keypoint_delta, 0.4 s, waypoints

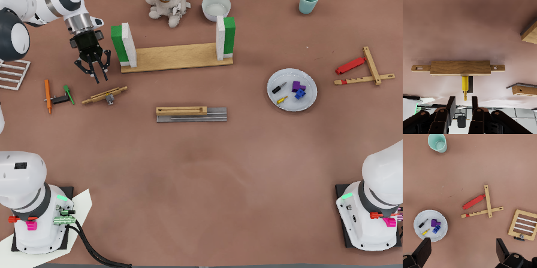R 546 782 867, 0 100 -4, 100 0 -5, 89. L -373 1147 742, 31 60 -74, 92 0 39, 27. Camera 1232, -1 91 41, 100 1 0

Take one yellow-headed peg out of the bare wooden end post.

L497517506507496499498496495
